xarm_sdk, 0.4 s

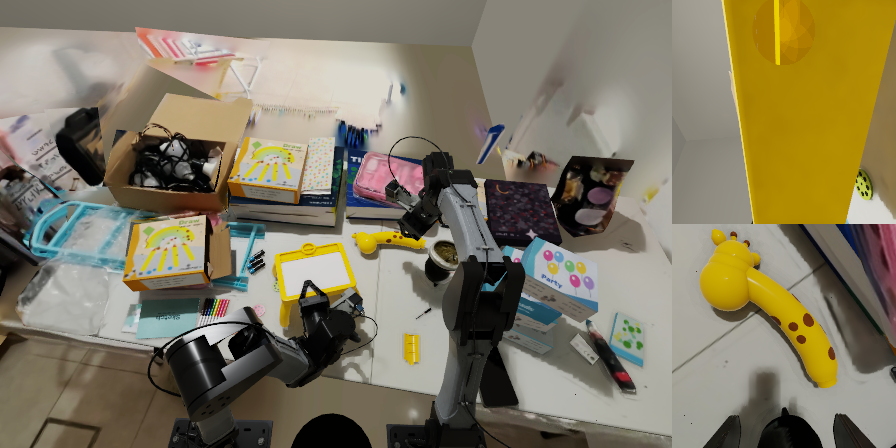R 476 -198 151, 28 13 -95, 74 -66 13, 55. L 317 64 102, 95 28 -16, -15 -4 -99, 12. Camera -72 10 849, 62 -1 -79, 2 -100 3
right.set_servo_cartesian([475.7, -198.2, 151.0, 172.2, -16.4, 50.5])
right.set_gripper_position(510)
left.set_servo_cartesian([317.0, 64.2, 102.3, -99.0, 0.3, -73.7])
left.set_gripper_position(106)

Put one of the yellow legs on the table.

right.set_servo_cartesian([432.9, -171.3, 191.5, 190.9, -28.2, 31.5])
right.set_gripper_position(511)
left.set_servo_cartesian([327.5, 61.0, 151.5, -102.8, -0.8, -77.0])
left.set_gripper_position(0)
